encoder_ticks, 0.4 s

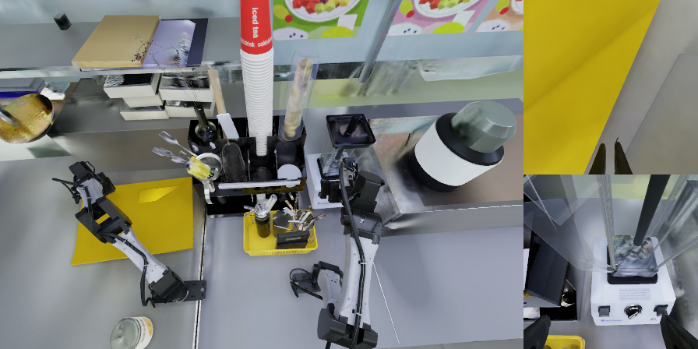R joints -20 53 66 -49 -14 -11, 278 -322 318, 83 -2 -56, -2 -100 1, 92. L joints 41 145 124 -36 5 -82, 476 666 52, 47 30 -83, 70 44 56, 6. Camera -85 -48 974, 53 -3 -85, -6 -100 -1
1824,2654,2798,1494,1883,1926,92,2518,3700,3463,1636,2109,1111,6

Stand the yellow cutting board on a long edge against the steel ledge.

1824,2654,2798,1494,1883,1926,92,2495,3777,3543,1626,2128,1135,0
